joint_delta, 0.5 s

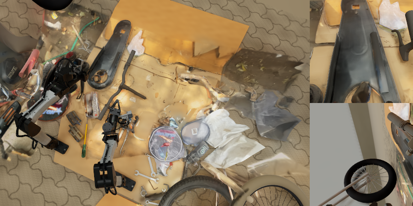R joints 32 105 53 53 15 102, 466 -42 221, 96 29 2, -4 21 -98, 48. L joints -4 111 95 -14 -3 -2, 576 251 227, 86 -1 -51, 0 -100 1, 43. Camera 374 -357 1244, 18 9 -98, 45 -90 0

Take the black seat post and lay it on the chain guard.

R500500500500500500501 L510436475494523519501
